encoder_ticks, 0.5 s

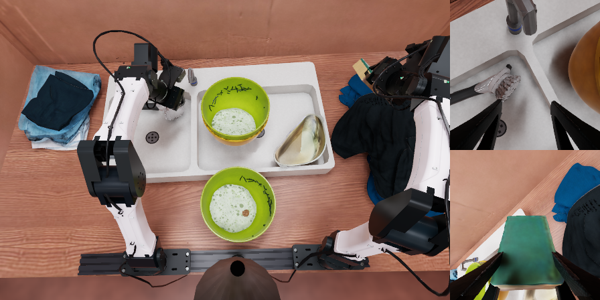R joints -22 96 95 -47 -21 24, 435 -369 289, 71 9 -70, -41 -75 -51, 55. L joints -2 120 105 -54 14 23, 487 192 153, 34 -24 -91, -48 -88 6, 52. Camera 3 19 887, 38 2 -93, -3 -100 -4
1802,3138,3125,1510,1811,2317,55,2023,3416,3238,1436,2202,2310,52

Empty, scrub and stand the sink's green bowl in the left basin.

1714,3049,3203,1333,1713,2413,14,1959,3366,3263,1473,2260,2297,51
